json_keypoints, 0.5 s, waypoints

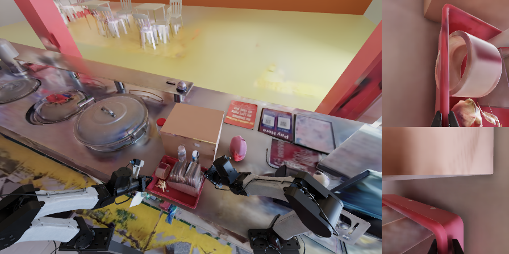R 273 -133 58, 50 52 -70, -27 -68 -69, 15. L 248 154 62, 55 -58 -60, -33 -81 49, 7. Camera -108 -70 836, 68 2 -74, 0 -100 -2
{"right": {"points": [213.7, -195.0, 141.3, 277.9, -121.4, 69.5, 268.7, -144.9, 45.6]}, "left": {"points": [181.6, 223.7, 133.9, 243.2, 142.6, 69.1, 252.3, 164.8, 55.8]}}

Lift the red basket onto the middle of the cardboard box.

{"right": {"points": [203.8, -203.8, 334.0, 262.3, -131.9, 256.2, 253.4, -153.2, 235.9]}, "left": {"points": [173.6, 219.1, 329.5, 234.1, 143.2, 258.1, 240.5, 161.1, 247.8]}}
